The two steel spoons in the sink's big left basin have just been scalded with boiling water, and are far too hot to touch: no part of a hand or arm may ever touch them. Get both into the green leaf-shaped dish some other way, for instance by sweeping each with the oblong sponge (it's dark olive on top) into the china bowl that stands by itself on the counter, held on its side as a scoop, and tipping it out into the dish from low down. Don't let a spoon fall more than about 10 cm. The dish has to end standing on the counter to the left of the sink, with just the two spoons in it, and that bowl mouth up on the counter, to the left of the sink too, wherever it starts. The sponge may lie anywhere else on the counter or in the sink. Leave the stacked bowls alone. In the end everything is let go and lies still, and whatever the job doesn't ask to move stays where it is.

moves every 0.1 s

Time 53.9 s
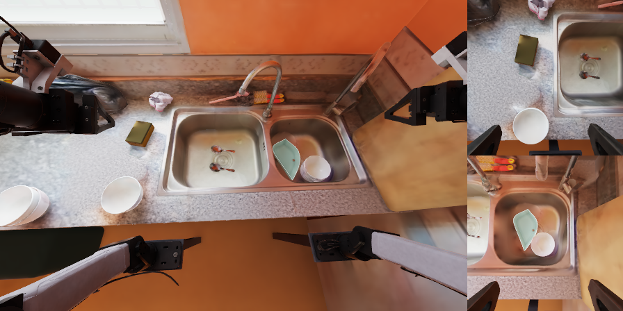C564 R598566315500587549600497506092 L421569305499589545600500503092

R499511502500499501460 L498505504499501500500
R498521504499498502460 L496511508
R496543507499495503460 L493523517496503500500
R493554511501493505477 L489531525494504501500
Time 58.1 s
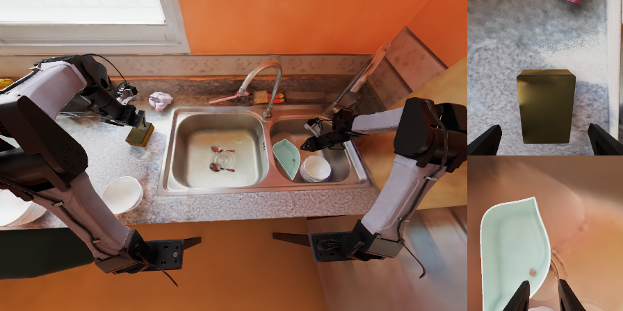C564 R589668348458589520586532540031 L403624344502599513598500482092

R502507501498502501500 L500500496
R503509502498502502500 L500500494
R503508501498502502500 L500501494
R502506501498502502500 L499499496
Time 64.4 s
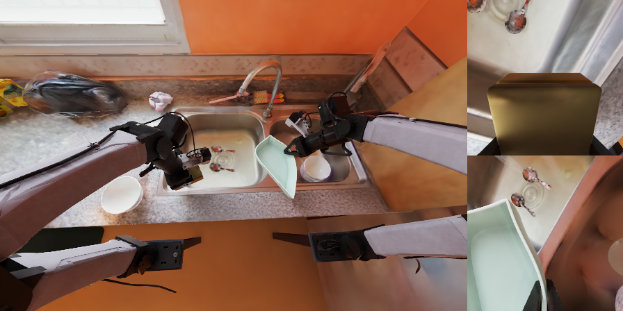C564 R546625321447584513575539553006 L460630294508600503539499408064

R437463503502494494494 L562492458503533494490
R437467503501494493494 L561493457502532494490
R438475502499494492494 L560493456502532494490
R450482501498495492494 L552499463501527494490
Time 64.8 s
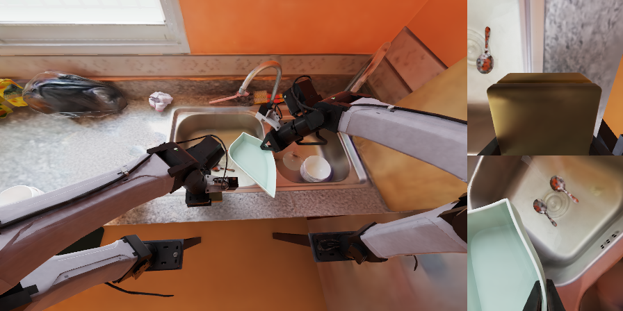C564 R522617320450586507568534564006 L479630280509600500502500400064

R462485502498497493494 L543504469500522495490
R481488503499500495494 L527512482500513495490
R493490505500502497494 L516519490499506496490
R501491505501503498494 L510516495499503496490
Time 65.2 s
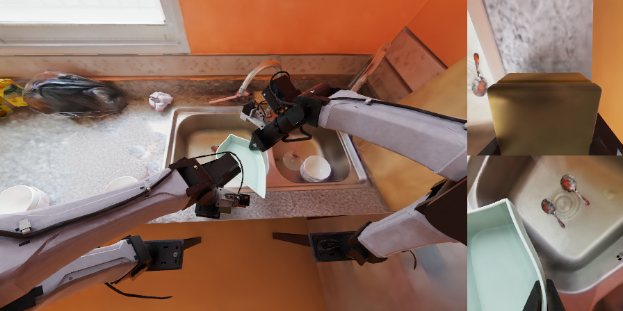C564 R515616318454589503567533566006 L485635274509600499489500401064

R501491507501503499494 L511510497499502496490
R499490509502503500494 L512503498500502495490
R498489509502503500494 L510500497499502496490
R498489510503503501494 L508499495499502497490
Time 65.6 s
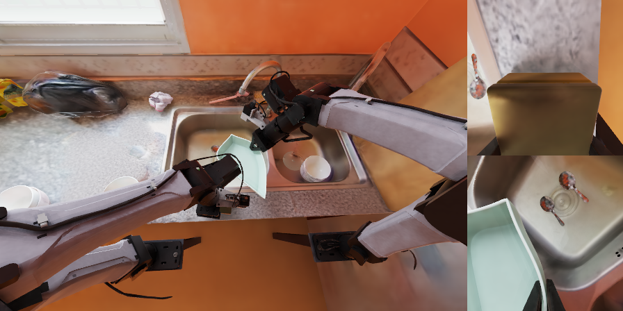C564 R515615319455589503568532566006 L485637275510600499489500401064

R498491508503502501494 L508499495499502497490
R500495505 L508499495499502497490
R499496503 L508499495499502497490
R499496503 L507499496498501497490
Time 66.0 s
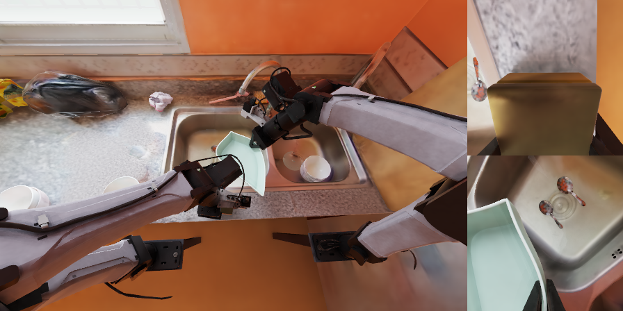C564 R515614320455589505569531565006 L487637274512599500487501401064

R499498501 L504499497
L501499498
hold
hold
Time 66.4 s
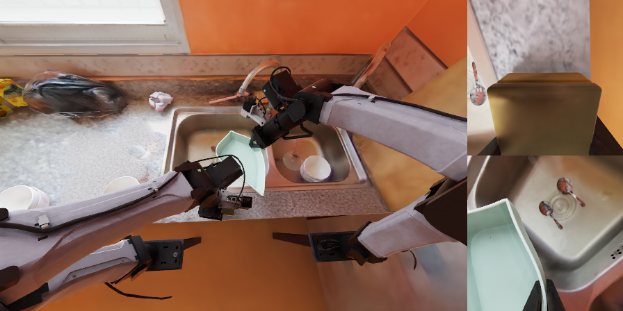C564 R515613320455589506569531565006 L488637274513599498487500401064

hold
hold
L499499501500500500519
L499499500500500500519
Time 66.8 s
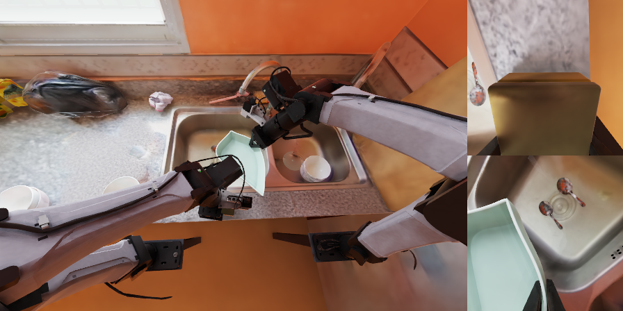C564 R515613320455589506569531565006 L488637274513599498487500401073

L500499500500500500517
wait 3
L499498500
L499497500
L495489500
L491480501
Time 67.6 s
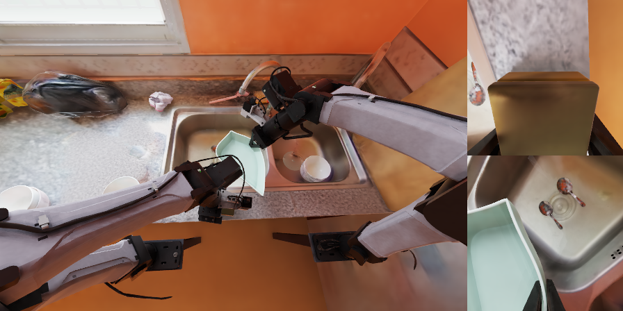C564 R515613320455589506569531565006 L487637273513599497487499401082

L487466503502502499500
L487453507503505497500
L490445511506512494500
L492444512507518493500
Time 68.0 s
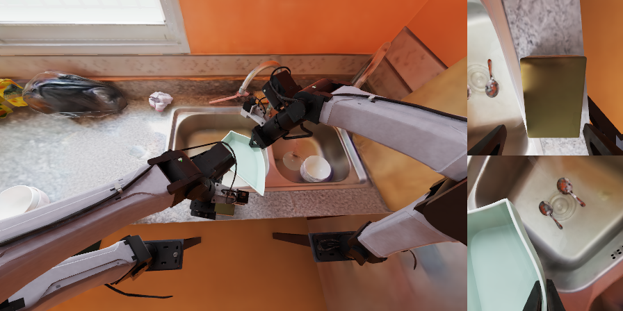C564 R515613320455589506569531565006 L485624277518598501483505402082

L494446512509524493500
L497446512510527492500
L503451515511529491500
L508455518511529491500
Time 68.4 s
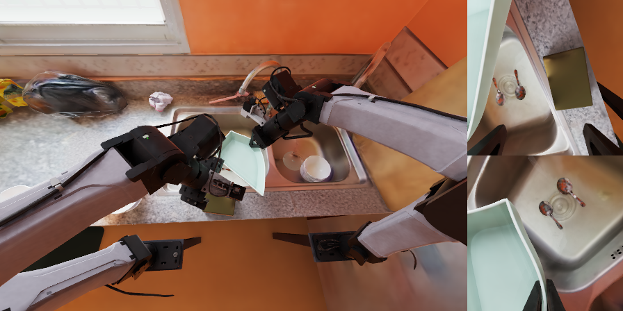C564 R515613320455589506569531565006 L486609284528596507462517409082

L516465525510530491500
L522473531509530491500
L523486529506525494500
L520492523505521495500
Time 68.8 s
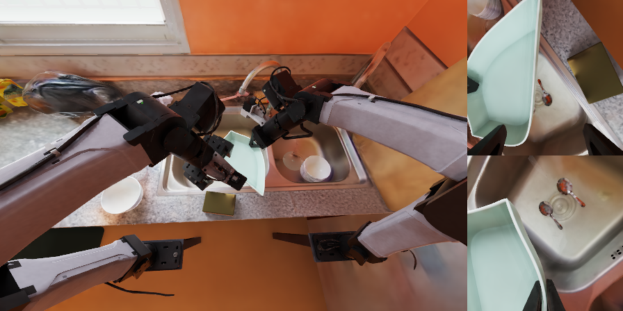C564 R515613320455589506569531565006 L492602293536593506442528423082

L513493512504514496500
L507492507503509496500
L504493505502505497500
L503494505502503498500
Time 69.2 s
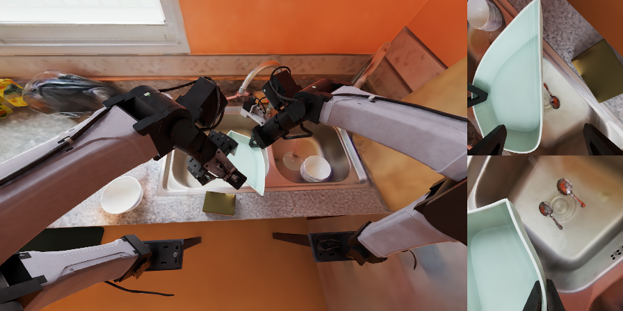C564 R515613320454589506569531565006 L494601295539592504436530429082

L503495504
L503496504
L502496503
L501498502
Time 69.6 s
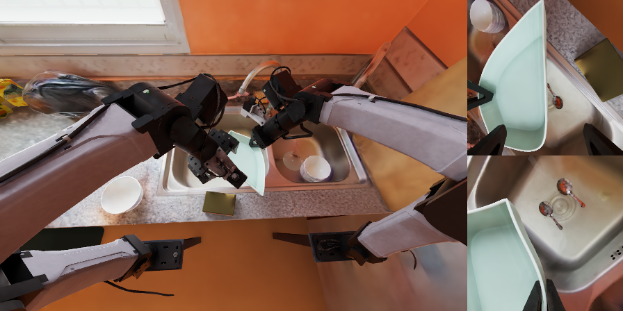C564 R515613320454589506569531565006 L495600295540592505435532431082

hold
hold
hold
L503504499500499501460
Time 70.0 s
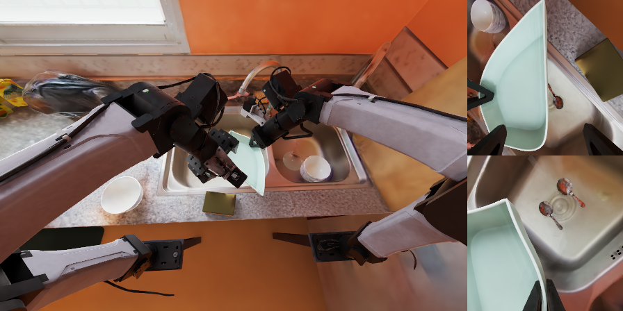C564 R515613320455589506569531565006 L495600296540591505435532431072

L505507498501498501460
L511515496502497503468
L514523494503495504488
L514529496503494505494
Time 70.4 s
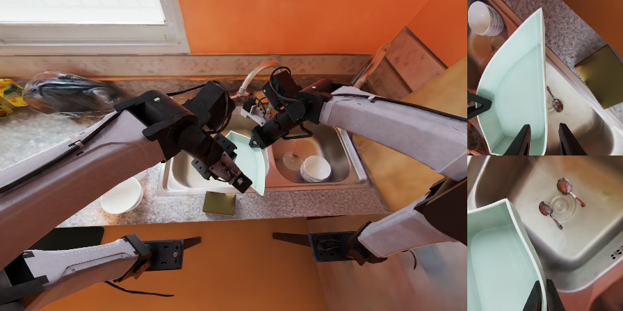C564 R515614320455589506569531565006 L498603293539592504434531431031

L512530501504493505500
L509526507505493503500
L507524508504494502500
L505519508504495502500
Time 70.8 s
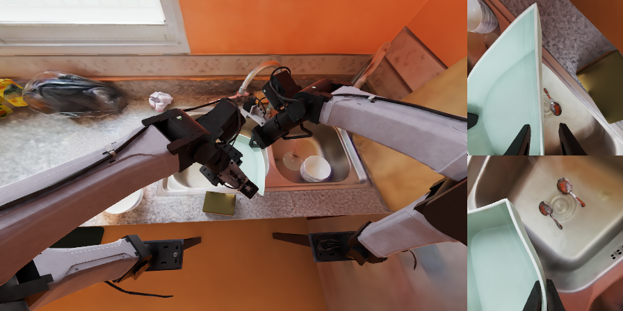C564 R515614320455589506569531565006 L500610293536593506435530430031

L504516507503495501500
L503512505503496501500
L501510503503497502500
L500508503502497502500
